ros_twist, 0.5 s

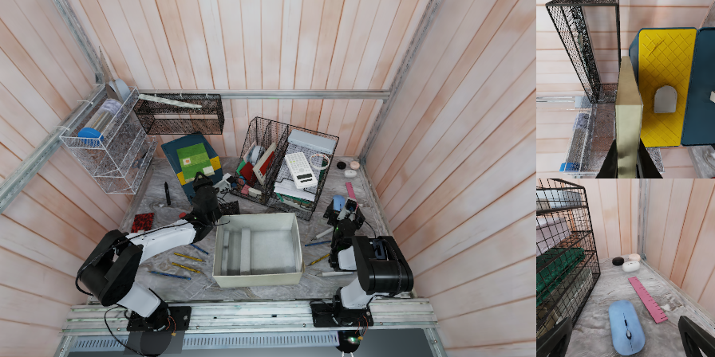R 357 -371 122, 93 -35 -10, -35 -93 -5, 97. L 421 189 245, 92 39 -3, -4 2 -100, 16. Camera -120 -55 886, 63 -1 -77, -2 -100 0

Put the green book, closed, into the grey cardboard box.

right_twist: {linear: {x: 0.000, y: 0.000, z: 0.000}, angular: {x: 0.00, y: 0.00, z: 0.00}}
right_gripper: {position: 0.097}
left_twist: {linear: {x: -0.211, y: -0.114, z: 0.095}, angular: {x: -0.20, y: 0.20, z: -0.43}}
left_gripper: {position: 0.000}
